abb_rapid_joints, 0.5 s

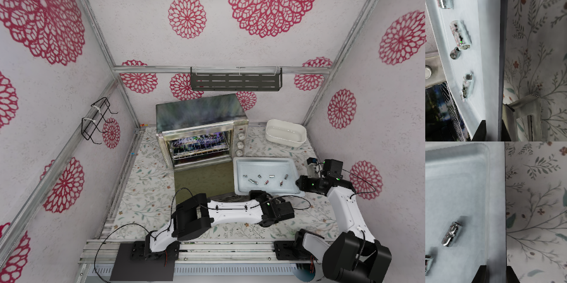R joints -22 64 43 -43 -18 -11, 257 -349 119, 51 14 -85, -5 -98 -19, 19. L joints -79 125 101 -54 -50 16, 209 -124 113, 78 1 -62, -62 2 -78, 10. Camera -125 51 886, 64 1 -77, 0 -100 -1
T_ROB_R: MoveAbsJ [-21.5,63.6,43.3,-43.4,-18.3,-11.0], vmax, fine, tool0;
T_ROB_R: g_MoveTo 19.2;
T_ROB_L: MoveAbsJ [-79.4,125.4,101.3,-54.3,-49.9,16.3], vmax, fine, tool0;
T_ROB_L: g_MoveTo 9.9;

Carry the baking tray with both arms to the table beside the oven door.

T_ROB_R: MoveAbsJ [-38.7,72.4,45.0,-37.0,-25.2,-24.1], vmax, fine, tool0;
T_ROB_R: g_MoveTo 13.9;
T_ROB_L: MoveAbsJ [-78.5,140.9,121.5,-51.2,-50.1,26.2], vmax, fine, tool0;
T_ROB_L: g_MoveTo 0.0;
